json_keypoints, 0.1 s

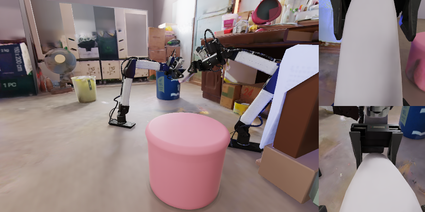R 125 -86 406, 52 75 -42, 82 -57 1, 94. L 177 -20 360, -57 -82 -9, -82 57 2, 54. Camera -900 -239 512, 88 34 -32, 36 -93 0
{"right": {"points": [63.0, -175.8, 456.3, 78.8, -54.0, 405.9, 172.1, -118.7, 406.7]}, "left": {"points": [245.9, 77.9, 371.5, 147.1, 1.2, 360.9, 207.8, -41.1, 359.7]}}

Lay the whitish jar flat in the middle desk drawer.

{"right": {"points": [66.3, -174.0, 461.8, 101.1, -62.3, 417.3, 159.7, -103.3, 417.7]}, "left": {"points": [245.7, 78.3, 371.7, 163.5, -10.0, 360.7, 191.0, -29.2, 360.2]}}
